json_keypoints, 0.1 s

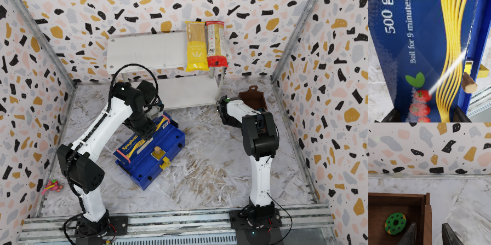R 373 -390 84, -4 -90 -43, -100 3 2, 32. L 306 124 196, 2 -3 -100, -67 -74 1, 56. Camera -121 -12 949, 53 -3 -85, -5 -100 0
{"right": {"points": [378.0, -281.9, 135.6, 399.6, -391.0, 83.5, 347.3, -389.3, 84.7]}, "left": {"points": [303.4, 128.0, 315.6, 280.5, 95.7, 196.1, 331.3, 152.4, 195.3]}}

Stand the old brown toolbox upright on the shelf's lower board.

{"right": {"points": [379.8, -282.5, 130.1, 403.1, -391.9, 79.4, 351.0, -390.6, 79.5]}, "left": {"points": [303.2, 128.6, 315.0, 293.1, 112.1, 195.2, 316.5, 138.2, 194.8]}}
